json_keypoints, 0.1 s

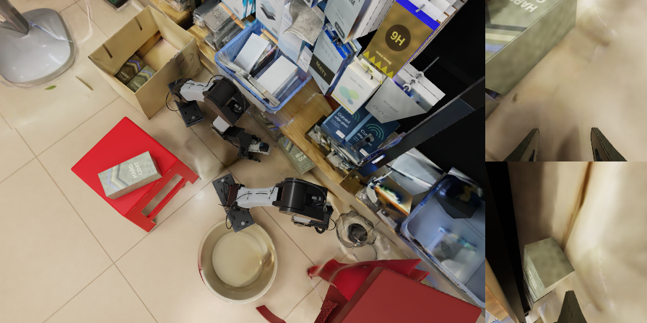R 299 -298 67, 57 52 -63, -47 -42 -77, 0. L 196 -76 41, 52 -52 -68, -71 -70 -1, 52. Camera -43 -405 1304, 12 25 -96, 90 -43 0
{"right": {"points": [230.7, -360.4, 142.7, 304.0, -293.6, 74.5, 294.5, -301.9, 59.1]}, "left": {"points": [133.8, -14.4, 122.5, 170.9, -101.7, 40.7, 222.1, -51.2, 41.6]}}

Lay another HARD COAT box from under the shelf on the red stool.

{"right": {"points": [218.2, -361.2, 171.0, 292.6, -307.7, 93.0, 283.6, -319.0, 79.2]}, "left": {"points": [132.7, -24.5, 114.7, 205.7, -86.0, 40.4, 222.6, -61.2, 42.6]}}
